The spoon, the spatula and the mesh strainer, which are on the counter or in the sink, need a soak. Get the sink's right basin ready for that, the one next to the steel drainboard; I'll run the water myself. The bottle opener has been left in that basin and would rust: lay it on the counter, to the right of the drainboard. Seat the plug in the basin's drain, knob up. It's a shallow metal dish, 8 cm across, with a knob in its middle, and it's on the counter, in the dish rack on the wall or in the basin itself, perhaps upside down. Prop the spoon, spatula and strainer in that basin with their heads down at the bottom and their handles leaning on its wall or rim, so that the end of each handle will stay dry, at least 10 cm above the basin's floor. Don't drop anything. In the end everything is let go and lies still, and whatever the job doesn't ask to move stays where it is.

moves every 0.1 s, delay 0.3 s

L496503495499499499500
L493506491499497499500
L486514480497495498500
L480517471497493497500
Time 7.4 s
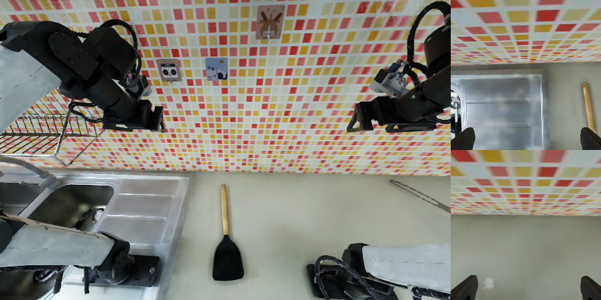C543 R589562334503587549600500495094 L438563341503588547600501493094

L479512470499492495500
L481511469500491494500
L483515469499490494500
L482521467498490494500
L487516474499492495500
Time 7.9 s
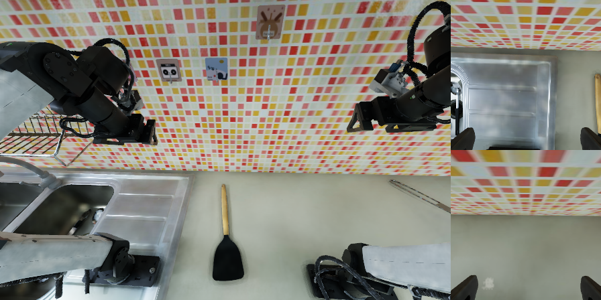C543 R589562334503587549600500495094 L431570334499591541600501500094

L488516474499491495500
L489519472499491495500
L485524467498489495500
L489518473499491495500
L491519474499490495500
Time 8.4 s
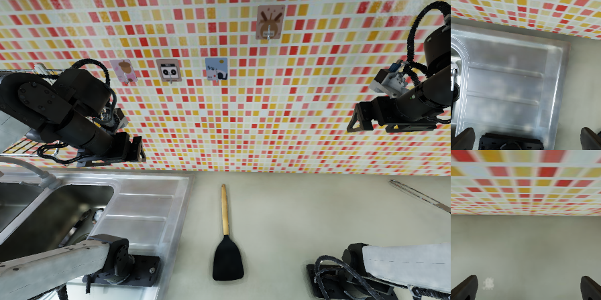C543 R589562334503587549600500495094 L425578322498593537599497512094

L491524472498490495500
L489530467497488495500
L492522473499490496500
L494523474498490497500
L493527472497489497500
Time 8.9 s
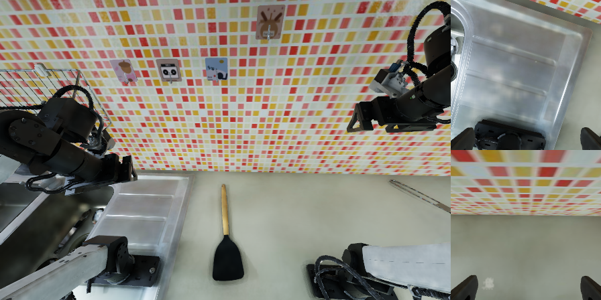C543 R589562334503587549600500495094 L419588311497594534596494526094

L491533468496485496500
L494524475497489497500
L494524477497488497500
L492527476496486498500
L492528477495486498500
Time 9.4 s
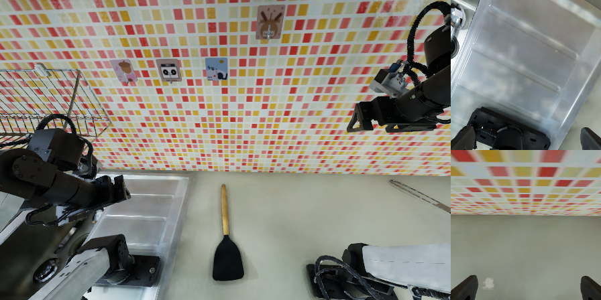C543 R589562334503587549600500495094 L414598301493594532590492544094

L489525481496485499500
L486524484497483500500
L479525486497479501500
L476522491499479502500
L471518495500479503500
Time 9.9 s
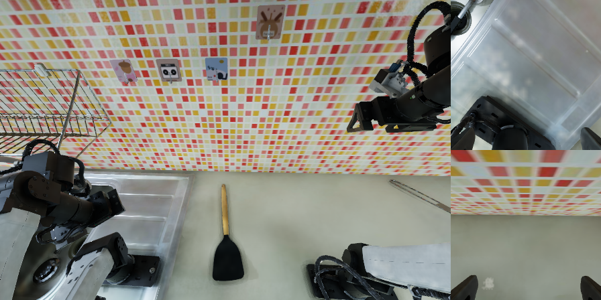C543 R589562334503587549600500495094 L409608294487596526577493563094

L467516496500479504500
L463516497499478504500
L459517498498478504500
L455517499498478505500
L451517497497477506500
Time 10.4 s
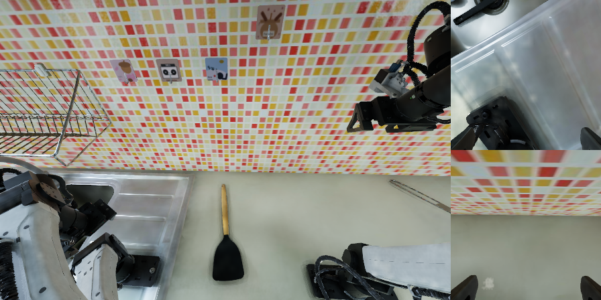C543 R589562334503587549600500495094 L399616289480597516550496587094

L460511497498482506500
L459511497498481507500
L458513497497480507500
L461513496497481506500
L459516495497479506500
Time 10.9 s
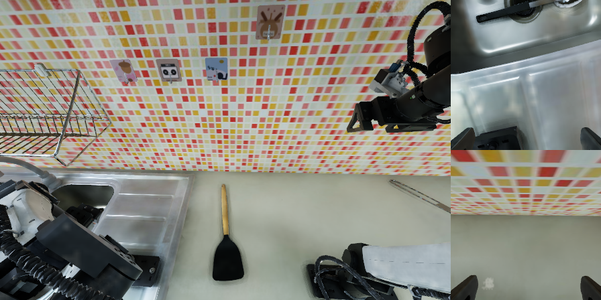C543 R589562334503587549600500495094 L385623288478597507526499597094

L457516494497478507500
L457514495497479508500
L455515495497479508500
L452514495497478510500
L450512496497478511500
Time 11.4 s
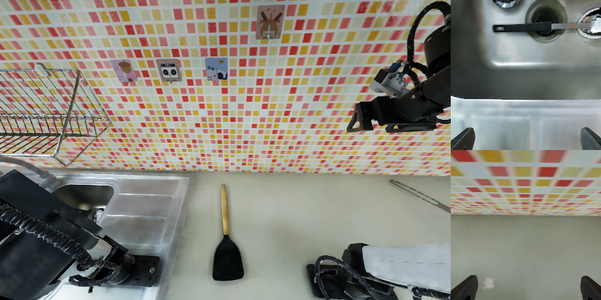C543 R589562334503587549600500495094 L372631287477597498504503600094

L448512496498479512500
L447514495498478513500
L448516493497478512500
L450519493497478512500
L451520492497479513500
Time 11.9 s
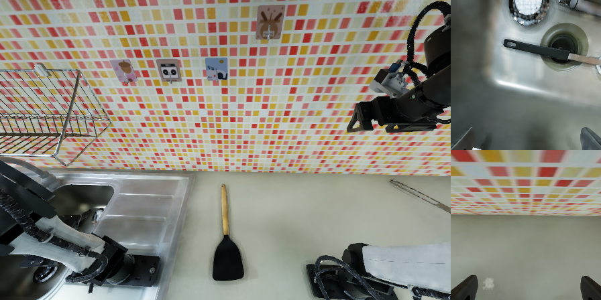C543 R589562334503587549600500495094 L360641286477597489481507598094

L452521491497479513500
L462512492497483511500
L463513492497483511500
L463517490497483511500
L461525488497481511500
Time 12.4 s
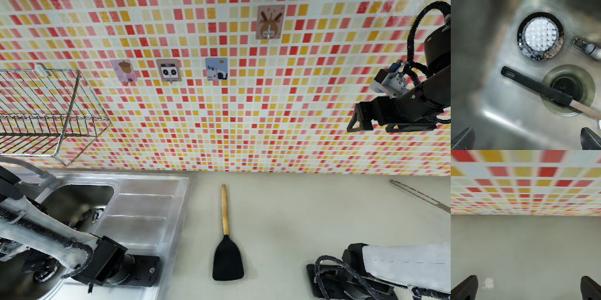C543 R589562334503587549600500495094 L346653284474595481459508591094

L470519488497484509500
L471516488497486509500
L473513489496487509500
L474515489496488508500
L480514488496489507500
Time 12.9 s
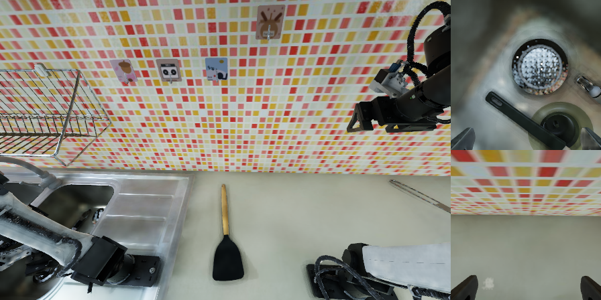C543 R589562334503587549600500495094 L336662283471593475444505583094

L484510489496491506500
L485507489496492505500
L487506489496494504500
L489506489496494504500
L491507489496495503500
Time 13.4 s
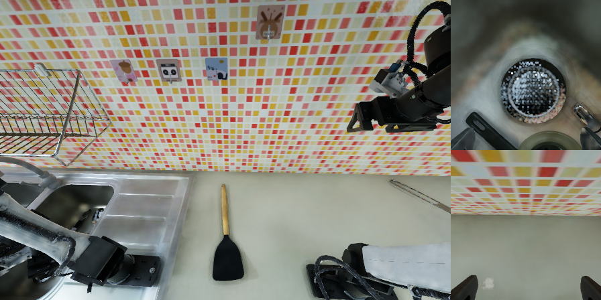C543 R589562334503587549600500495094 L329669281469591472436502577094

L492507490496495503500
L492504490496496502500
L493503490496496502500
L493503490496496502500
L495503491496497502500
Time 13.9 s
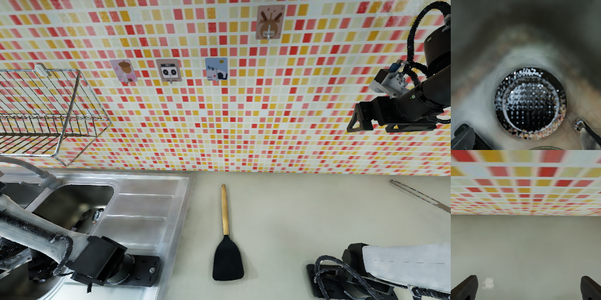C543 R589562334503587549600500495094 L327672280468590471434500575094

L497502491496497501500
L497500491496497501500
L497500491496497501500
L497500492496497501500
L497500492496497501500
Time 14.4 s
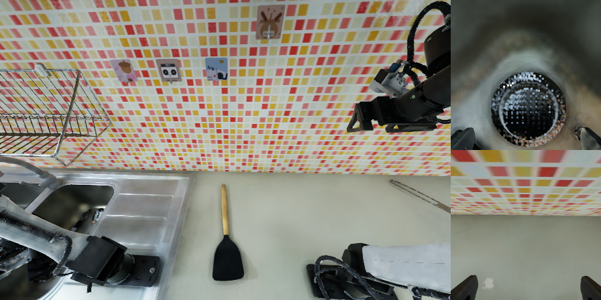C543 R589562334503587549600500495094 L326673280467590471433500574094

L497500492496497501500
L498500492496497501500
L498500492496497501500
L499500493496498501500
L499500493497498501500
L499500494497498501500
L499501494497498500500
L500501494497498500500
L500501494497498500500
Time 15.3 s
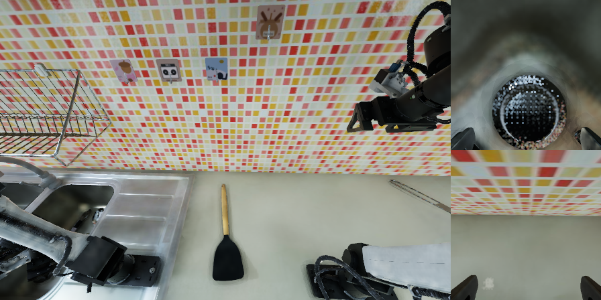C543 R589562334503587549600500495094 L325673279467589470432500574094

L500501494497498500500
L500501494497498500500
L500501494497498500500
L500501494497498500500
L500501494497498500500
L500501495
L500500496
L500499498
L501500498
hold
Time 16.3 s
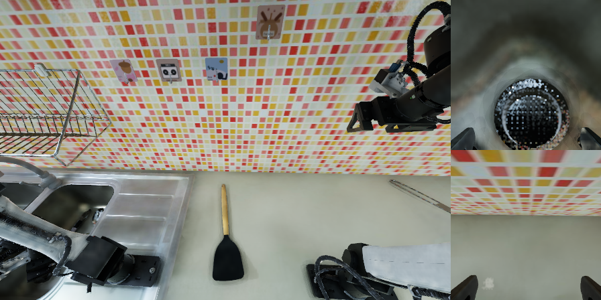C543 R589562334503587549600500495094 L325673278467589467432501573094

hold
L501502500
L500504501
L498509501501500499500
L496512502
L495514501502500499500
L494514501
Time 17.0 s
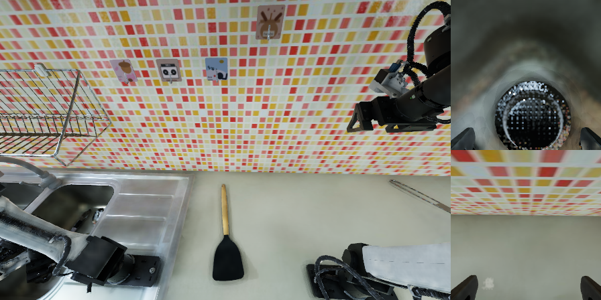C543 R589562334503587549600500495094 L325674278467588467431502572094

L493512500
L494510501
L495507502
L496506503
L499506503502502499500
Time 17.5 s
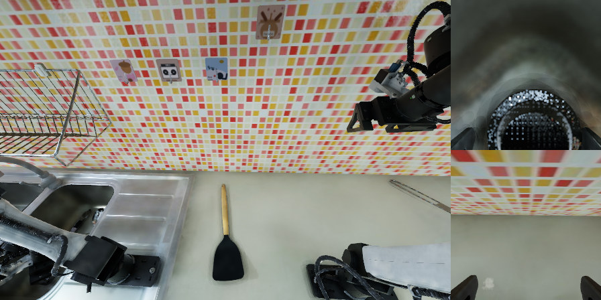C543 R589562334503587549600500495094 L323679277469589466430503571094

L501506503502502498500
L503506502501502497500
L504506502501502497500
L505506502501503497460
L506506502501503497460
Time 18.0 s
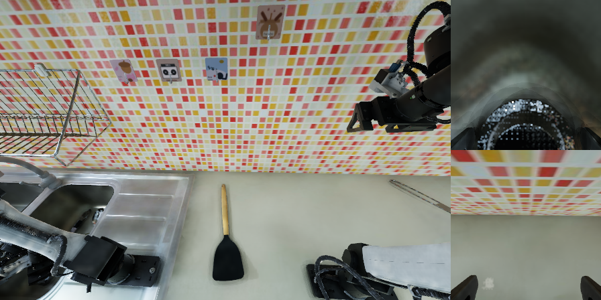C543 R589562334503587549600500495094 L321679277467588466429501571094

L506505502501503497460
L506505502501502497460
L506506502501503497460
L506506502501503497490
L506505502501503497490
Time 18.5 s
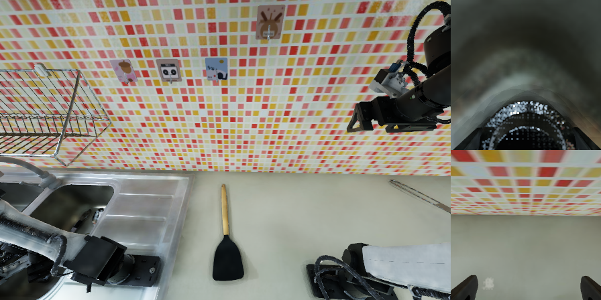C543 R589562334503587549600500495094 L320679277467588466429500571077

L506505502501503497490
L506505502501502497490
L506499502501503497490
L506493502501503497490
L506480502501503497490
L506467502501503497490
L505462502502502497490
L503462503502502498490
L506475502502502497490
L510487502501503496490
L509491502501503496490
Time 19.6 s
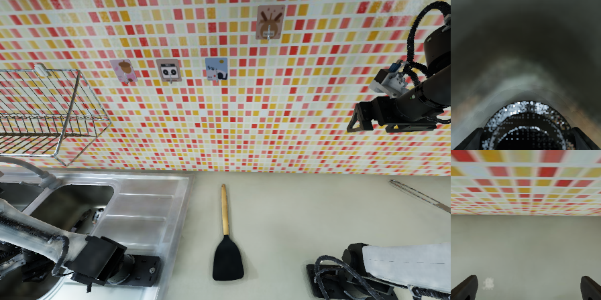C543 R589562334503587549600500495094 L320673277466588466429500571077

L507491503502503497490
L507491503502503498490
L506491503502503498490
L506490503502503498490
L505490503502503498490
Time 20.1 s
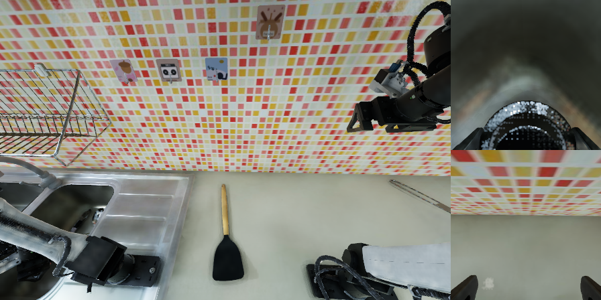C543 R589562334503587549600500495094 L320671277467588466429501571077

L505490503502503498490
L505490503502503498490
L505490503502503498490
L505490504502503498490
L504491504502502499490
L503494503
L504498503
L504499503
L503498503
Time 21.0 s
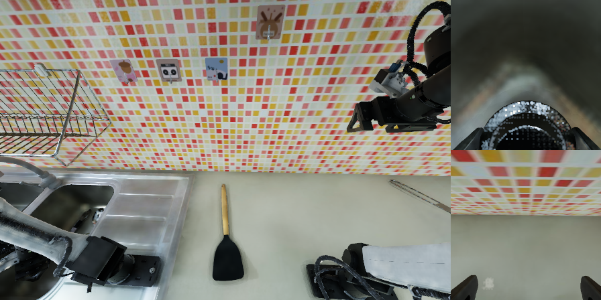C543 R589562334503587549600500495094 L321669277467588467430501571077

L503498503
L503498503
L503498503
L503498503
L502498503
L501498503
L500498502
L500498502
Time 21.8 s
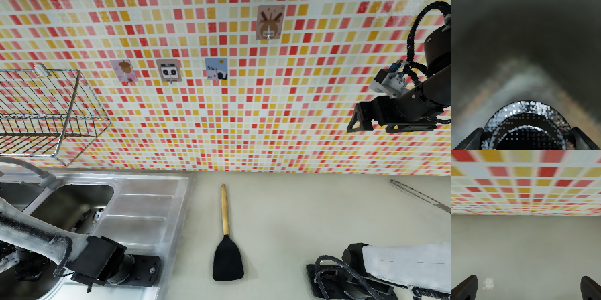C543 R589562334503587549600500495094 L321669277468589467430502572077

L500498502
R495500500501498501495 L504494504502502499490
R490501499502496501495 L508489507503502499490
R479501498504493503482 L516480513507504499490
R469499497507489504485 L522473518509505498490
R468495498509489504492 L522474518510505498490
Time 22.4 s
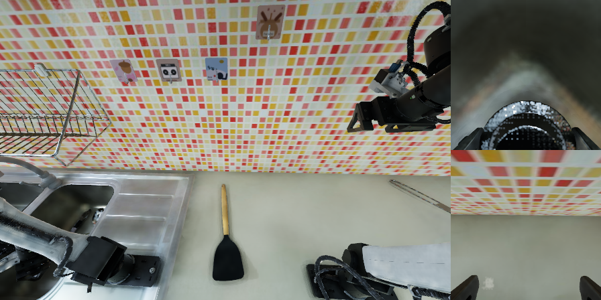C543 R589563334503588548600500495091 L322668277468589468431501572077

R467493498510488505480 L523475522511506498490
R466493499511487506480 L528477524511506497490
R463494499511486507489 L533476524512507496490
R469494499510489506500 L526481521510505496490
R469492499510489506482 L526481521511505496490
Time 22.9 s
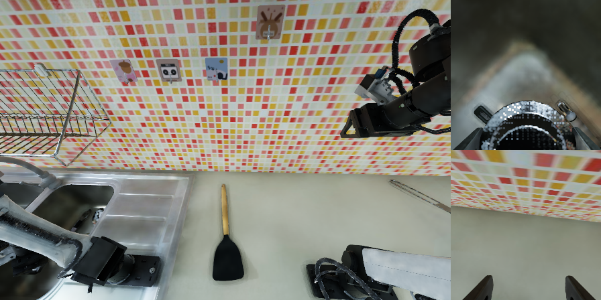C543 R579564332494586551600503507061 L329657281467592479434493575077

R469492499510488507482 L530482521511506496490
R465492497510487508491 L537479523513506496490
R471491498509489507500 L530482520511505496490
R470490497510489507491 L529483521512505496490
R469491496510488508491 L533484521512505496490
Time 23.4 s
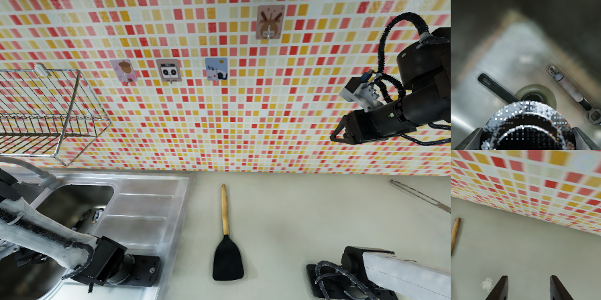C543 R568565330481581555597507523038 L339647287467594492439485578077

R465492494510487508495 L540482522514506496490
R472490496509489507500 L533485519512505496490
R472489496510489508500 L533486519512505496490
R471489496510488508500 L535487521513506495490
R467491493510486509500 L542484522515507495490
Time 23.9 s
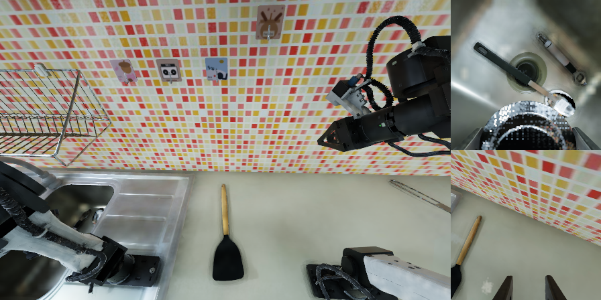C543 R557565327468575557592511538030 L350637293467594507445475580077

R472489494509489508500 L534487519513506496490
R473488494509489509500 L536488519513506495490
R471487493510488509500 L539490520513507494490
R468488491510486509500 L545488522515508494490
R474488492509488508500 L536490518513507495490
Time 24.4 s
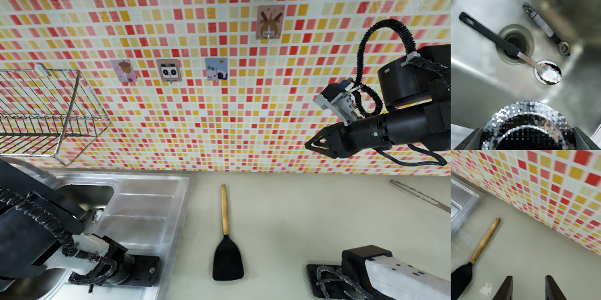C543 R548565324455569557585513551030 L362630299467592522451463579077

R474487492509488509500 L538490518513507494490
R473487491510487509500 L540491519514508493490
R468488488510485510500 L546489521515510493490
R475487491509488509500 L536491517513507494490
R475485490509488509500 L537491517512508493490
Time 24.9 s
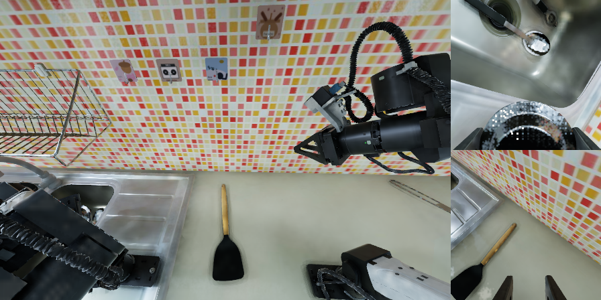C543 R539564320443562554576514564030 L375624304470588538458452577077

R473485489510487510500 L540491518513509492490
R469486485510485510500 L544489520514511492490
R469486483510484511500 L546486520515513491490
R469483483511483512500 L546485520514514490490
R471483483511484512500 L543486519513513490490
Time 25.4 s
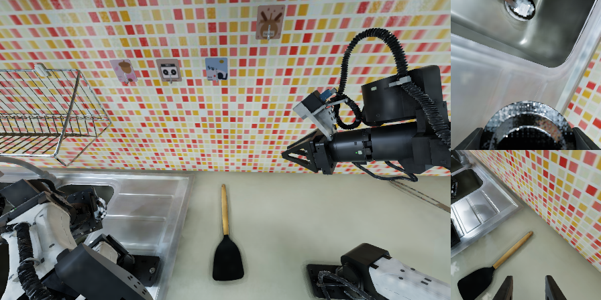C543 R530564316431554548563514576030 L388620310476581554467441574077

R470483481511483512500 L544485519512514489490
R469482479511482512500 L543483518512514489490
R472482480511483512500 L539482517511513490490
R473482479511483512500 L539479515511513490490
R473482477512483513500 L540477515511514490490
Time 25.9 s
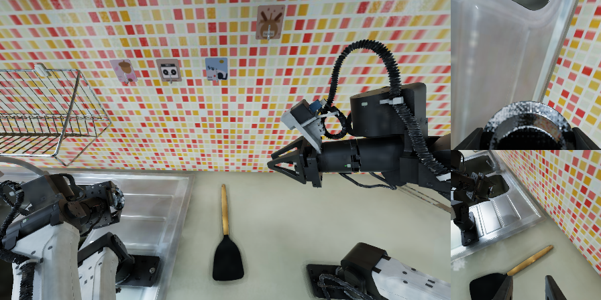C543 R519564309418545536546512588030 L404614316492571570478431568077

R475482478511484512500 L536475514511513491490
R476482480510486512500 L536471514512513491490
R477482483510487511500 L536466515514513491490
R479484485509489510500 L533463516515512492490
R482487489507491508500 L533459515516512492490
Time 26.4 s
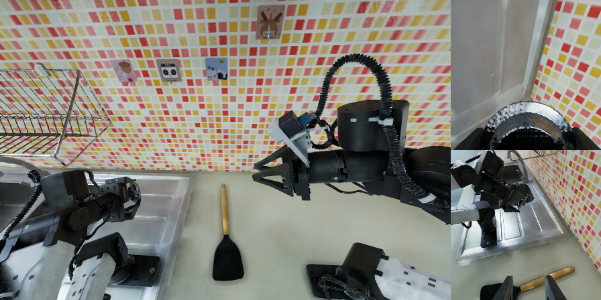C543 R509564301409535522526508596030 L420610319514565574485427567077

R483489494505494507500 L533456515517511492490
R485491496504495506500 L532455514518511492490
R488493498503497505500 L533451512519510491490
R491494501502499504500 L533449511519510490490
R493494501501499503500 L532449509518510490490
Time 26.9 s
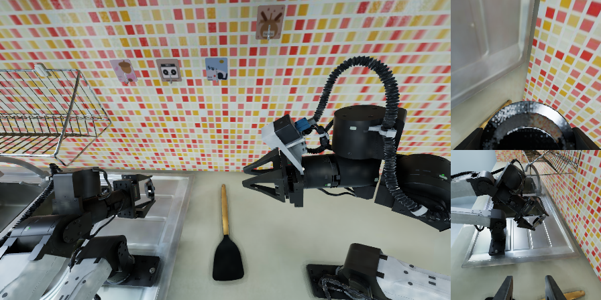C543 R503561296404526514515502599030 L436605320537558573492424565077

R495494501501500503500 L532447508518509489490
R496493500501500503500 L534445506518510488490
R497493500502500503500 L534444504518510487490
R497493501502500503500 L534443502518509486490
R497493501501500503500 L534442500517509485490
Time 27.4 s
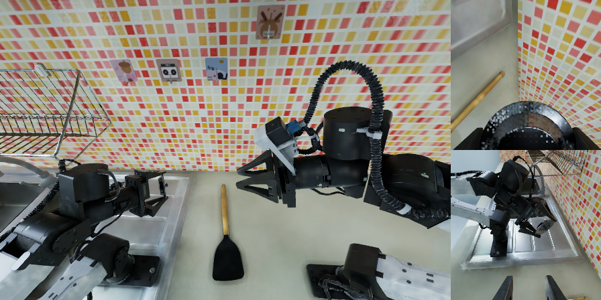C543 R501562296404526512513502599030 L449599318555547569497419558077

R497493501501500503500 L534443499516509485490
R497494501501500503500 L533442497515509483490
R497494501501500503500 L534440494515510482490
R497494501501500503500 L534440492515510482490
R498494501501500503500 L534439488515510481490
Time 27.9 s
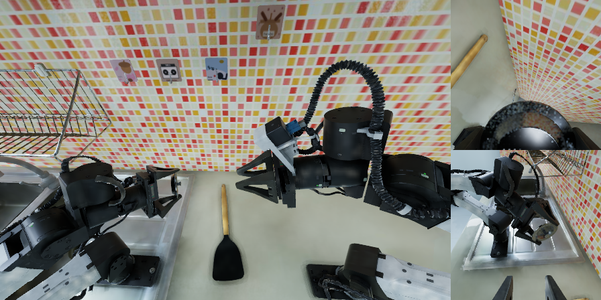C543 R500562296404526511512502599030 L462590314571535561500413550077

R498495501 L533439486514510480490
R498496501 L532438485513509479490
R498497501 L521446493510505482490
R498497501 L519448494509503483490
R498497501 L518450494508503483490
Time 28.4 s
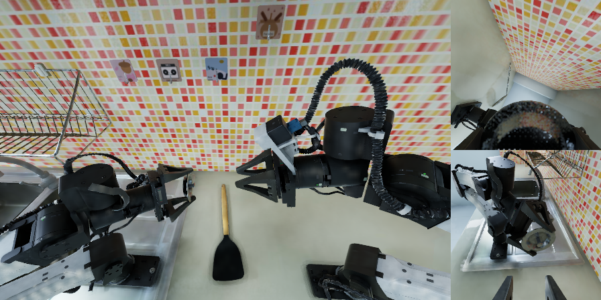C543 R500561296404524512513502599030 L475581306585521548500409541077

R499497501 L520450491508504483490
R499498501 L518451492508504483490
R499498500 L514452495507502484490
R499497501 L512454498506501484490
R499497501 L512457499506501485490
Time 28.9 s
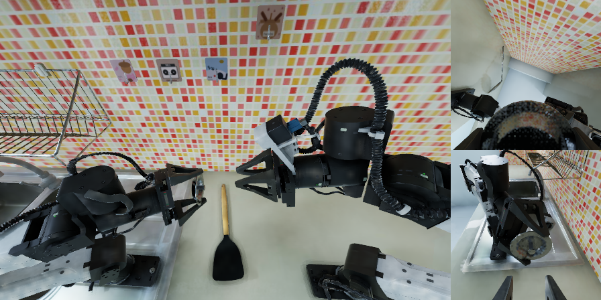C543 R500561296404524512513502599029 L483576302590513541497407537077

R499497501 L511457499505501486490
R499497501 L511458499505501486490
R499497501 L511459498505501487490
R499498501 L510459500505501487490
L509460501505500487490
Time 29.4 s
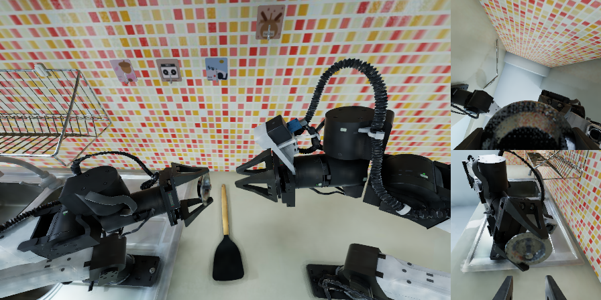C543 R500561296404524512513502599029 L486573300592509538495406535077

L507461502505500487490
L505462501504500487490
L504463501504500488490
L503464500504500488490
L503464500504500489490
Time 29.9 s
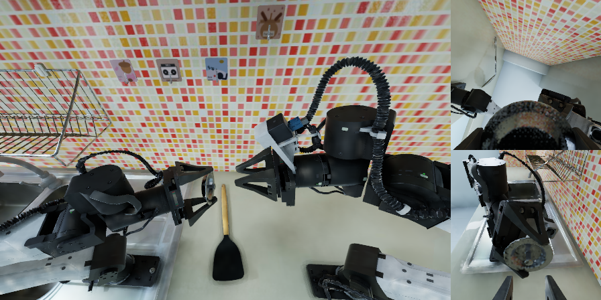C543 R500560296403523512513502599029 L489572300593507537494406534077

L504464500504500489490
L503464500504500489490
L503465500504500489490
L504466500504500489490
L504466500504500489490
L503466500504500489490
L503466501504500489490
L503466500504500489490
L504466500504500489490
L504466500504500489490
L503466501504500489490
L503466501504500489490
L504466500504500489490
L504466500504500489490
L503466501504500489490
L503466500504500489490
L504466500504500489490
L503466500504500489490
L503466500504500489490
L503466500504500489490
R498500500 L504466500504500489490
R496501500 L504466500504500489490
R491502501 L503468500504500490490
R487503502 L502472500503500491490
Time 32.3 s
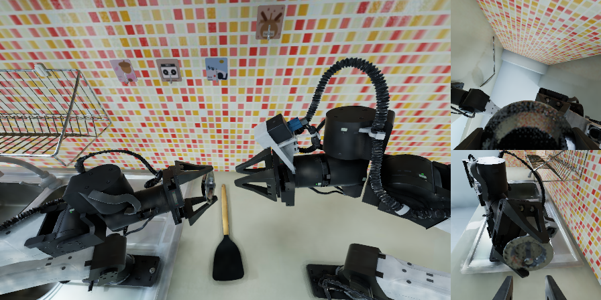C543 R500560296403523512513502599029 L489571300593506537493406534077

R490502503 L502473500503500491490
R491501503 L502474500503500491490
R492499503 L502474500503500491490
R491499503 L502474500503500491490
R492500503 L502475500503500492490
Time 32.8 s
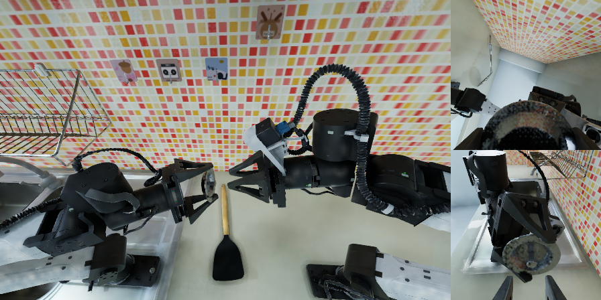C543 R496562296403524510511503599029 L489570300593504537491406533077

R493499503 L502475500503500492490
R492499502 L502477500503500492490
R493499502 L502480500502500493490
R495498502 L502481500502500494490
R496497502 L502482500502500494490
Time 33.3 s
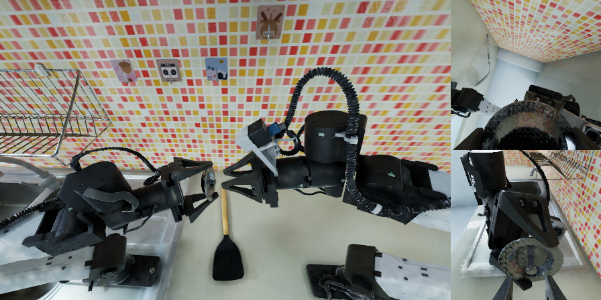C543 R493563296403524510511502599029 L489568300593503537490406532077

R498497502 L502482500502500494490
R498497502 L501483500502500494490
R499497501 L501483500502500494490
R499497501 L501483500502500494490
R499497501 L501483500502500494490
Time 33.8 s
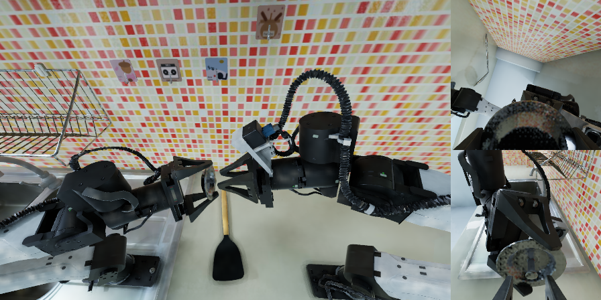C543 R492563297403524511512502599029 L489567300593502537489406532077

R499497501 L501483500502500494490
R499497501 L501484500502500494490
R499498501 L501488500501500496490
R500497500 L501493500
R500497500 L501497500
R500497500
